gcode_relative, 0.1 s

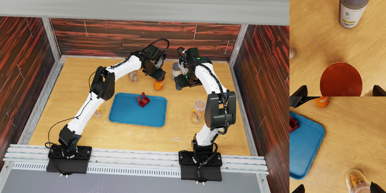R 300 -233 210, 39 14 -91, 35 -94 1, 83. L 482 -97 108, 44 -36 -82, -64 -77 0, 82. Camera -606 -72 1093, 68 3 -73, 5 -100 1

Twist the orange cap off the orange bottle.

T1 G91 G1 X0.0 Y0.0 Z0.0 A0.0 B0.0 C0.0 S81.6
T2 G91 G1 X1.0 Y-1.0 Z-2.4 A0.0 B0.0 C0.0 S81.6
